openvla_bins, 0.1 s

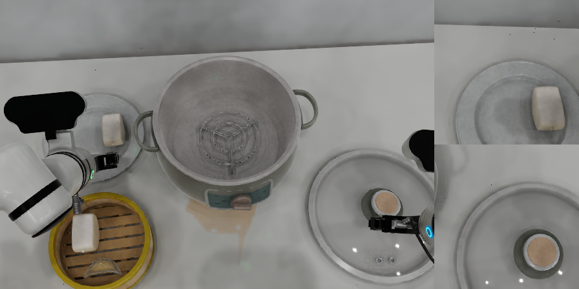R 279 125 700, 3 18 98, 100 9 -4, 62. L -210 25 791, -6 -8 100, 99 -10 5, 44. Camera 796, 0 -44 -90

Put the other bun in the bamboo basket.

128 128 128 128 128 128 255 128 126 129 128 128 128 182
